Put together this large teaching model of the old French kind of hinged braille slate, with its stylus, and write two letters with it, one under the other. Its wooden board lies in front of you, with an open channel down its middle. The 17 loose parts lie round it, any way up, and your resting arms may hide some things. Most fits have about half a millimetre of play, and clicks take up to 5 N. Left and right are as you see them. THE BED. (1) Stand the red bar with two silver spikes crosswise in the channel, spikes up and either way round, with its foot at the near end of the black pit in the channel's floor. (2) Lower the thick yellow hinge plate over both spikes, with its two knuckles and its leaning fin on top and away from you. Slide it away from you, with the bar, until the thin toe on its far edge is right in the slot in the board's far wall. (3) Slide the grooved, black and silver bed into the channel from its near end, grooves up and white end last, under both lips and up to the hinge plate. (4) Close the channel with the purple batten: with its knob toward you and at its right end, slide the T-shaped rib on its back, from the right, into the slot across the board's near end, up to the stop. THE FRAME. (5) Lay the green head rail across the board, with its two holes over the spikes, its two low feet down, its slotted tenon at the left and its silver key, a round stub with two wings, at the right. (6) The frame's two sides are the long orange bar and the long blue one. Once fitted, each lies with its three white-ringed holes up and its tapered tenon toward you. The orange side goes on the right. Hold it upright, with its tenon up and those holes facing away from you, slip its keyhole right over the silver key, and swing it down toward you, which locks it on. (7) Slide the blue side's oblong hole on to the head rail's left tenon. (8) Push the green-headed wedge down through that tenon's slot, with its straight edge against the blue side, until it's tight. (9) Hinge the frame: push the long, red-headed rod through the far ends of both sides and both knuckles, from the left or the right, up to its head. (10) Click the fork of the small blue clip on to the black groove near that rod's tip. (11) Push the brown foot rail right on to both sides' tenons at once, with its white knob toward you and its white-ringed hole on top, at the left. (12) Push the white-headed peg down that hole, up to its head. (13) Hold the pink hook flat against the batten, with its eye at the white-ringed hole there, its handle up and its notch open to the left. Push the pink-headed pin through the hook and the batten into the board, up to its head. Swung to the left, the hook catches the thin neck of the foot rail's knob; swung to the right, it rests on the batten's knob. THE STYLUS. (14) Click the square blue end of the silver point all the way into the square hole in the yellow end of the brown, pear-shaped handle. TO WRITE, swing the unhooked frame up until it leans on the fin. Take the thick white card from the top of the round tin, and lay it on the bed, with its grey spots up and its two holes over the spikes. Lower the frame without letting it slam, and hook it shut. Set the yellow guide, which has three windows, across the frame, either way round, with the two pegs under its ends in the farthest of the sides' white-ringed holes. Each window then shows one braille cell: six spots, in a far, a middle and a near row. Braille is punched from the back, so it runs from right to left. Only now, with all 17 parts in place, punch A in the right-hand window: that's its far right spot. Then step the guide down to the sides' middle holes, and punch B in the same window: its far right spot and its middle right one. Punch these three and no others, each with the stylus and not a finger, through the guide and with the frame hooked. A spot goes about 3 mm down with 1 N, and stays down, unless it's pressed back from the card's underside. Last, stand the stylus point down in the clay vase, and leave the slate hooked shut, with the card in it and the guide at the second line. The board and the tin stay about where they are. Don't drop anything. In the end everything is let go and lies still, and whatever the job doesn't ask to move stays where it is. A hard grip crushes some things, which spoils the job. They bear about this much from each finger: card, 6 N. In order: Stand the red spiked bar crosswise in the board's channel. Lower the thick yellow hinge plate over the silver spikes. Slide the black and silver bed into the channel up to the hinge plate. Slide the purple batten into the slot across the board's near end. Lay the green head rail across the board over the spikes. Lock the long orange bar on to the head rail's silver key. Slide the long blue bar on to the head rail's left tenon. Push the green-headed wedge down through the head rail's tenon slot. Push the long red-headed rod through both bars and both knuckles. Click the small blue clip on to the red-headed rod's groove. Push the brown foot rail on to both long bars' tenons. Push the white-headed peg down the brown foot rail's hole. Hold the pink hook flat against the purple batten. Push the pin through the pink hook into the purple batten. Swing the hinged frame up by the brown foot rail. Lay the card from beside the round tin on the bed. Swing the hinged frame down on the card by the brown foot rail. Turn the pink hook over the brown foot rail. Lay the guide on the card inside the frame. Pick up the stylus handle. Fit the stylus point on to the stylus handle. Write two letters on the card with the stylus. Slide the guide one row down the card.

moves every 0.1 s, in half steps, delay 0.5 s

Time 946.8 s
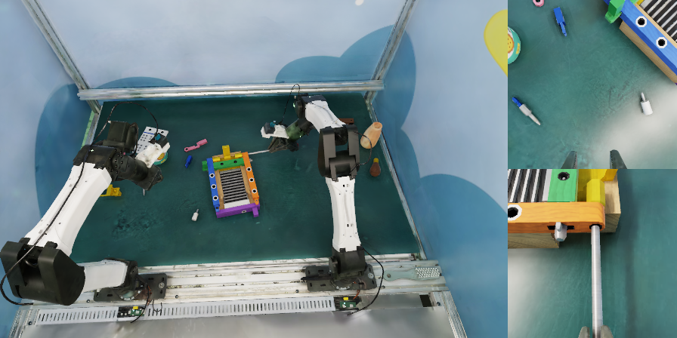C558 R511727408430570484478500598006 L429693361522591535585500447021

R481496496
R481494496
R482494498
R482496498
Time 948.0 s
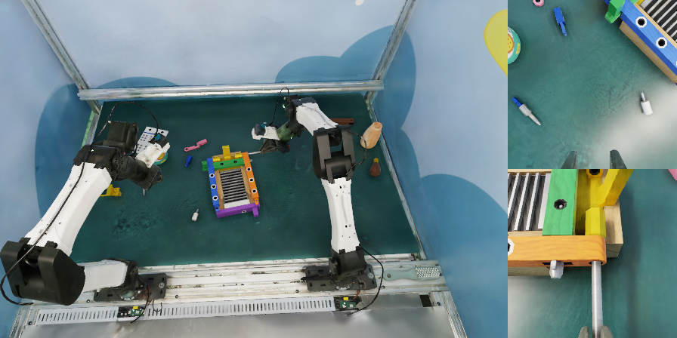C558 R503727407430570484478500598006 L429693361522591535585500447021

R482494498
R482494498
R482494498
R482494498
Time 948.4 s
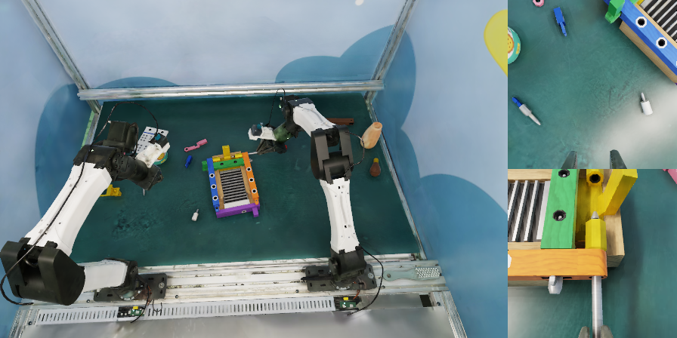C558 R500727406430570484478501598006 L429693361522591535585500447021

R482494498
R484494498
R488496501
R494496503504500498495
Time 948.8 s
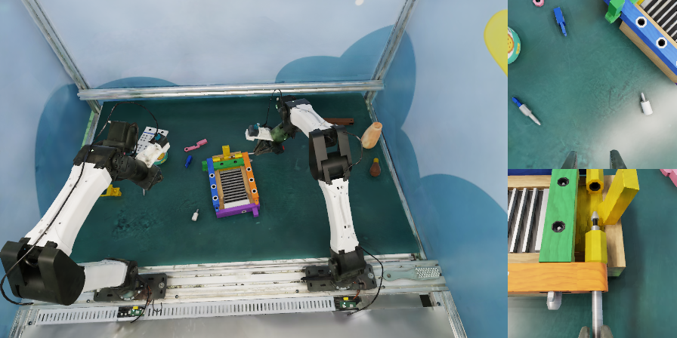C558 R497727405430570484478501598006 L429693361522591535585500447021

R498496504
R500496504
R500496504
R500498504
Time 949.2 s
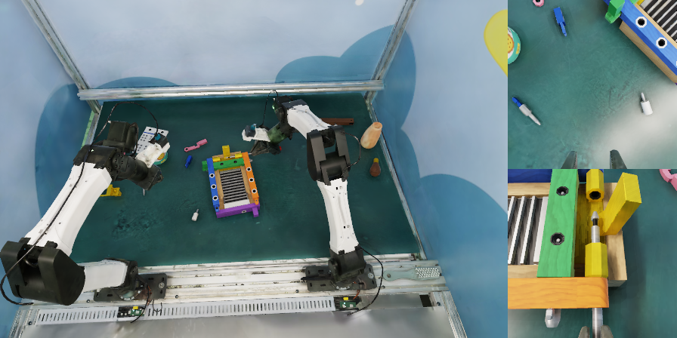C558 R495727405430569484478501598006 L429693361522591535585500447021

R500498504
R500498504
R500498504
R500498504
R500498504
R500498504
R500496504
R502498504
R502498504
R502498504
R502498504
R502498504
R502498504
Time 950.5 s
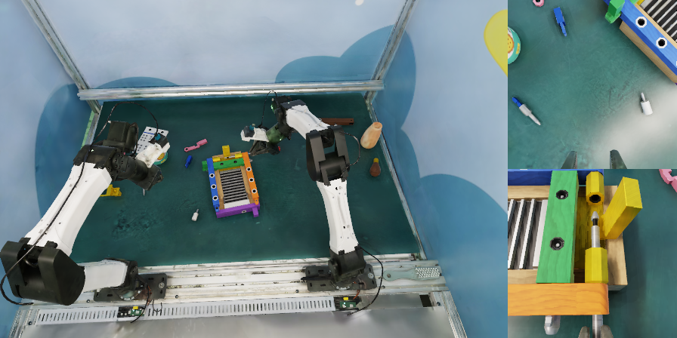C558 R494727405430570484478501598006 L429693361522591535585500447021

R502498504
R502498504
R502498504
R502498504
R502498504
R502498504
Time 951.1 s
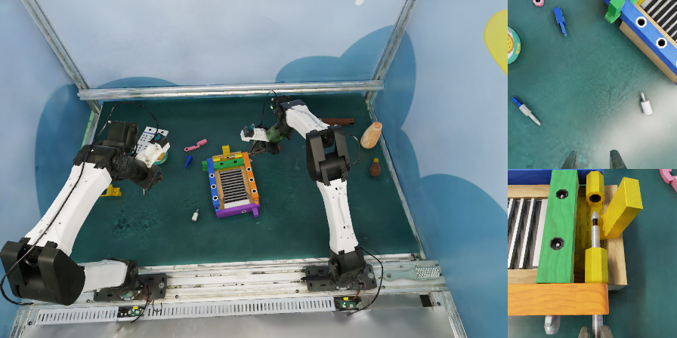C558 R494727405430570484478500598006 L429693361522591535585500447021

R502498504
R502498504
R502504500500500500514
R504508496498500498509
R502508496498500498506
R504512496
R506504503498502498500
R511496511502502500500
R519486512
R526478513
R538460516
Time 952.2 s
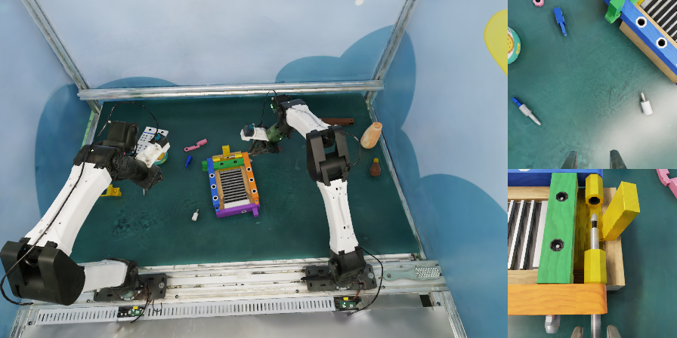C558 R494726405430570485478499598015 L429693361522591535585500447021

R550446517500504502500
R582444515495512507500
R606450510489520511500
R633480515490528521500
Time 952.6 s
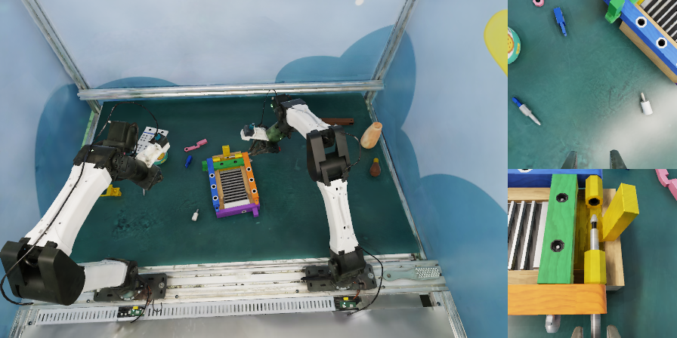C558 R494725405430570485478499598015 L429693361522591535585500447021

R645512518491534527500
R618554511493528527500
R584576513501522524500
R527570509504510520494
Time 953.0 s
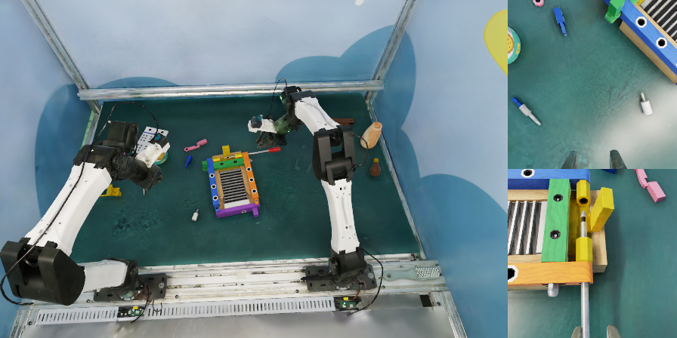C558 R502717409429570490483497598015 L429693361522591535585500447021

R485556506506502515494
R467538510508498513492
R462536506501498510493
R468530502497500508500
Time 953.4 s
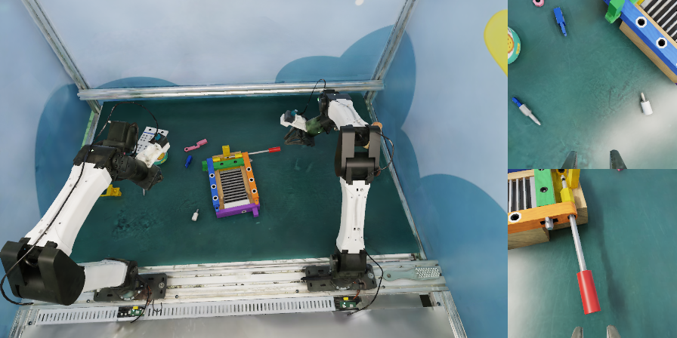C558 R526718412423563502503501600015 L429693361522591535585500447021

R475528497493500507500
R485528494491502507500
R491526493491502507500
R493526493491500507500
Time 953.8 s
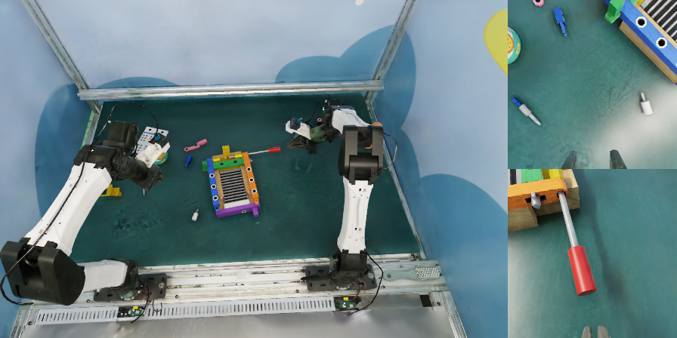C558 R527725413420560506505497600001 L429693361522591535585500447021

R493522493491500507500
R493520493491500507500
R493520493491500507500
R493520493491500507500
